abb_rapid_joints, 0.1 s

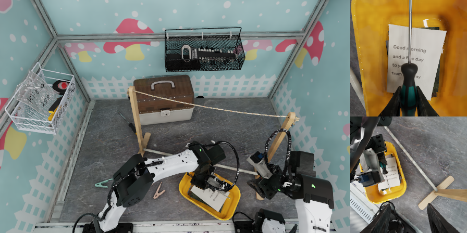R joints -16 40 53 -81 -28 -49, 146 -263 211, 44 36 -82, 63 -78 0, 59. L joints -62 121 95 -54 11 59, 175 -101 68, -11 -24 -97, -85 53 -4, 24. Camera -112 34 930, 61 -1 -79, -1 -100 0
T_ROB_R: MoveAbsJ [-15.8,40.2,53.2,-80.6,-28.3,-49.2], vmax, fine, tool0;
T_ROB_R: g_MoveTo 59.5;
T_ROB_L: MoveAbsJ [-62.2,121.0,94.8,-54.4,11.5,59.2], vmax, fine, tool0;
T_ROB_L: g_MoveTo 24.4;

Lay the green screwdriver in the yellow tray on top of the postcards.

T_ROB_R: g_MoveTo 59.8;
T_ROB_L: MoveAbsJ [-62.2,123.8,93.9,-54.1,11.5,59.7], vmax, fine, tool0;
T_ROB_L: g_MoveTo 12.4;
